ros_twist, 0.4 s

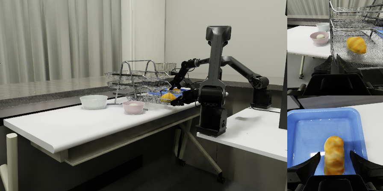R 623 -348 37, 51 -5 -86, -10 -100 0, 82. L 278 146 59, 91 17 -38, 19 -98 1, 17. Camera -384 1097 301, 66 -73 -18, -74 -68 0

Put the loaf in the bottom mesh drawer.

right_twist: {linear: {x: 0.002, y: 0.001, z: -0.007}, angular: {x: 0.00, y: 0.00, z: 0.00}}
right_gripper: {position: 0.083}
left_twist: {linear: {x: 0.000, y: 0.000, z: 0.000}, angular: {x: 0.00, y: 0.00, z: 0.00}}
left_gripper: {position: 0.012}
